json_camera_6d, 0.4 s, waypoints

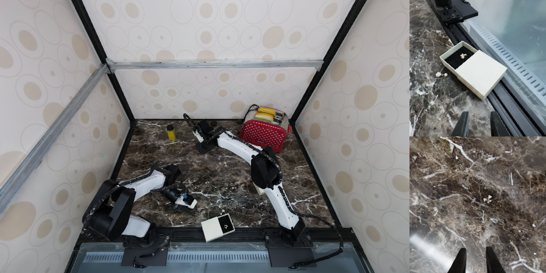R -12 68 957, -25 29 92, 81 -46 37, 24. L -53 326 739, 73 67 12, -52 65 -55, 25. Camera 870, 0 -64 -76
{"right": {"position": [-0.012, 0.068, 0.957], "rotation": [-0.528, -0.841, 0.121, 0.810, -0.456, 0.369], "gripper": 0.024}, "left": {"position": [-0.053, 0.326, 0.739], "rotation": [0.451, -0.343, -0.824, -0.515, 0.654, -0.554], "gripper": 0.025}}

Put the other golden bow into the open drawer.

{"right": {"position": [-0.029, 0.043, 1.031], "rotation": [-0.532, -0.846, 0.039, 0.786, -0.477, 0.393], "gripper": 0.022}, "left": {"position": [-0.053, 0.326, 0.739], "rotation": [0.451, -0.343, -0.824, -0.515, 0.654, -0.554], "gripper": 0.024}}
